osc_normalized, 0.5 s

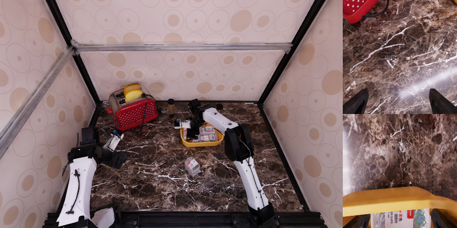R 464 -41 28, 8 33 -94, 100 -3 8, 83. L 243 306 173, 44 -22 -87, -43 -90 1, 87. Camera -123 64 895, 65 -1 -76, 0 -100 0

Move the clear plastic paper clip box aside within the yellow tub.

[-0.001, -0.001, 0.000, 0.000, 0.000, 0.000, -0.75, 0.000, 0.000, 0.000, 0.000, 0.000, 0.000, -0.86]
